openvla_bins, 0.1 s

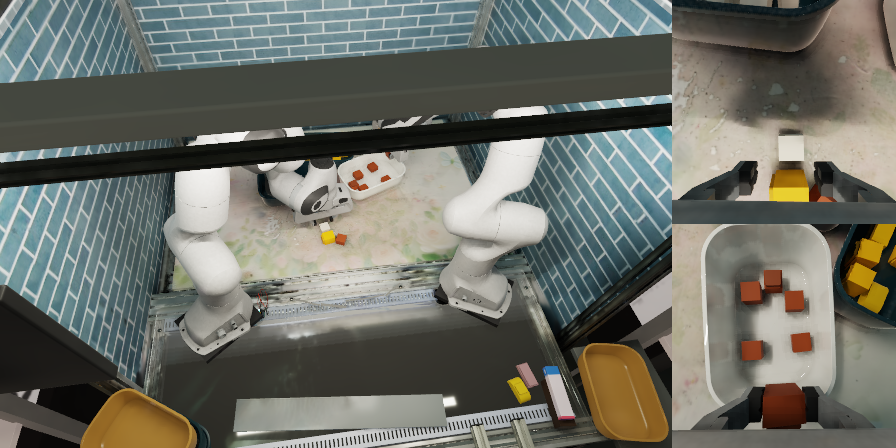R 195 -270 1535, -1 58 82, -44 -74 51, 32. L -44 -12 1412, -2 59 80, 95 -23 19, 50. Camera 1191, 0 -59 -81

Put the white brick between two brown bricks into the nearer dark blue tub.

128 128 128 128 128 128 90 128 128 128 128 128 128 171
